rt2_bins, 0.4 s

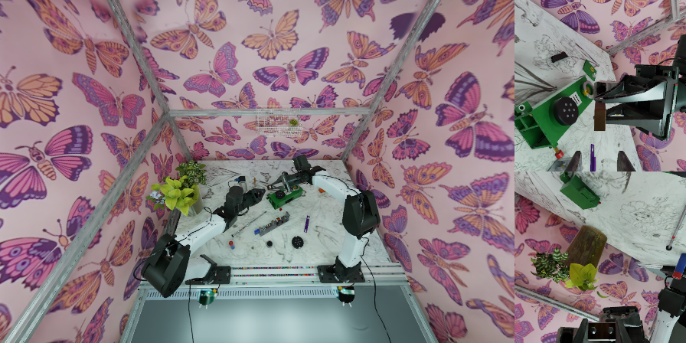R 367 -8 197, -1 87 -50, -86 -26 -44, 21. L 323 54 216, 65 -71 -28, -24 -54 81, 27. Camera -114 77 889, 65 0 -76, -1 -100 0

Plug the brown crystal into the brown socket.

0 128 128 128 128 129 128 255 140 116 122 131 128 130 180
